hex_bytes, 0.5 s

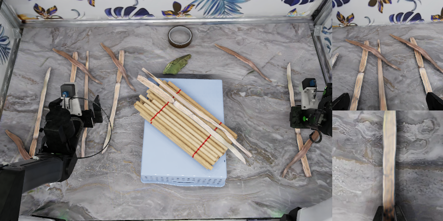R 418 822 354, 0 87 49, 100 1 -1, 14. L -263 746 374, 0 36 93, 100 4 -2, 94. Camera 838, -1 91 41, 100 1 0

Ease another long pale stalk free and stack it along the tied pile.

9CF82A9167EB86080FFFF800800800800800800021
